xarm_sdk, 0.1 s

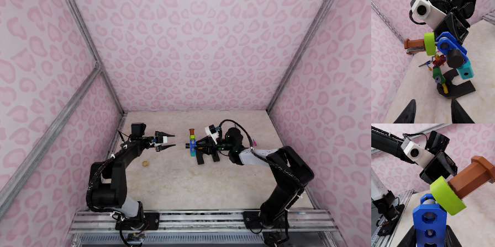R 293 15 209, 0 100 -3, 95 -1 -31, 32. L 326 138 208, 16 -97 -15, -86 -7 -51, 43. Camera -133 67 872, 66 0 -75, -1 -100 -1
right.set_servo_cartesian([292.7, 14.6, 209.4, -94.8, -71.9, 4.6])
right.set_gripper_position(293)
left.set_servo_cartesian([326.3, 137.6, 208.2, -106.6, -58.0, -156.2])
left.set_gripper_position(398)

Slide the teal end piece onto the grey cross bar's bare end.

right.set_servo_cartesian([307.2, 20.0, 213.0, -101.6, -85.3, 7.3])
right.set_gripper_position(0)
left.set_servo_cartesian([344.2, 142.3, 219.8, -120.5, -73.3, -143.5])
left.set_gripper_position(407)
